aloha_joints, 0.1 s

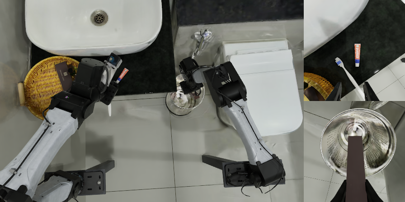R joints 20 180 108 -20 0 0, 390 -170 -335, -1 -1 -100, 34 -94 1, 27. L joints -23 85 52 -26 1 13, 334 169 92, 47 -21 -86, -57 -82 -11, 37. Camera 127 37 837, 18 -1 -98, -5 -100 0
[-0.394, 1.485, 0.912, -0.452, 0.023, 0.235, 0.39, 0.347, 3.134, 1.887, -0.341, 0.009, -0.004, 0.29]

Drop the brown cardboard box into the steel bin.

[-0.401, 1.524, 0.909, -0.405, 0.017, 0.227, 0.38, 0.347, 3.134, 1.887, -0.341, 0.008, -0.004, 0.48]
